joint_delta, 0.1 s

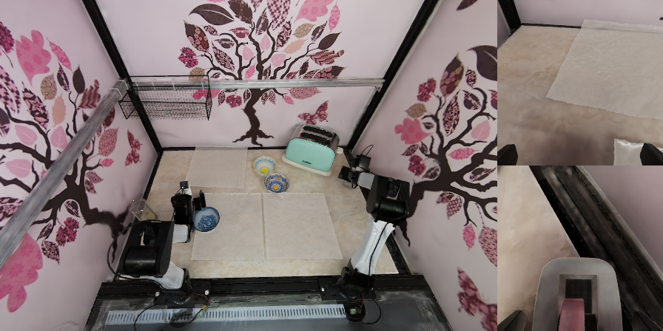R joints -19 125 80 -2 8 7, 513 -507 25, 59 -35 -73, -50 -87 1, 84. L joints -2 90 21 46 -9 -3, 384 323 82, 92 14 -37, 14 -99 -2, 93. Camera -126 69 880, 65 -2 -76, -3 -100 1

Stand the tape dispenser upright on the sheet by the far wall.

R500500498502500499499
